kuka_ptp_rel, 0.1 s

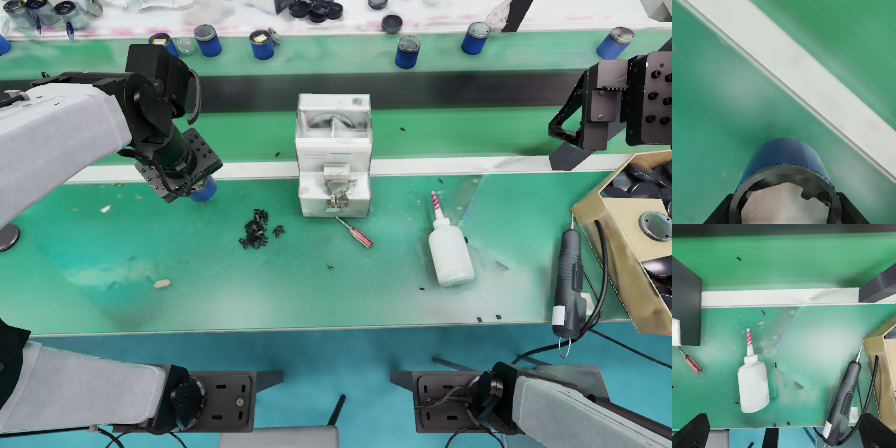R joints -14 77 99 -85 -7 -12, 273 -275 312, 47 1 -88, 0 -100 -1, 95. L joints -2 96 68 -49 -10 -43, 351 249 89, 23 17 -96, 66 -75 3, 58. Camera 59 -4 558, 40 0 -92, 0 -100 0

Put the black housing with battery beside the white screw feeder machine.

L: PTP_REL {A1 -0.64, A2 3.05, A3 3.41, A4 0.00, A5 1.27, A6 5.88}
L: GRIP(47.2)
